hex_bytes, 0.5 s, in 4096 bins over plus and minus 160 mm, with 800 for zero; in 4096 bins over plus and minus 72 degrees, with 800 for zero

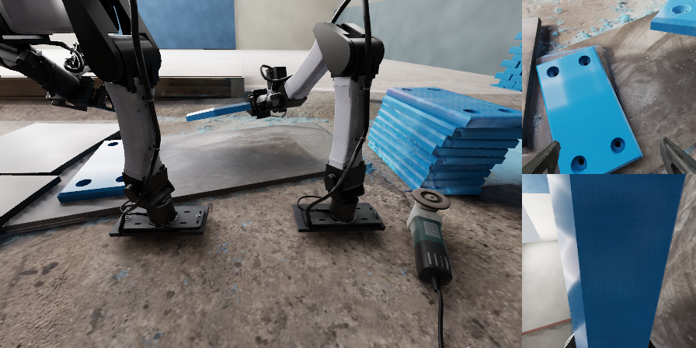R -47 245 867, -62 33 71, 19 94 -27, 30. L -445 180 603, 11 73 68, 99 -2 -15, 91. Camera 419, 1 54 84, 100 -1 0

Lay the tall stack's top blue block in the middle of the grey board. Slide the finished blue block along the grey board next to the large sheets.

44B9B08FC75551F740FFF800800800800800800000
